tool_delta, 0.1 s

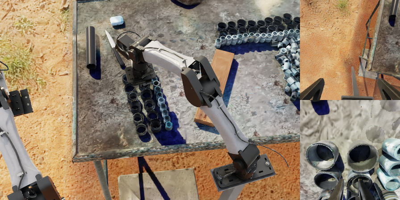R -35 1226 813, -3 100 9, 97 1 26, 25. L -403 959 550, -14 89 44, 95 0 31, 92. Camera 1255, 0 86 52, 100 0 0

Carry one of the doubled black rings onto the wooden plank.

R501501502500500500499
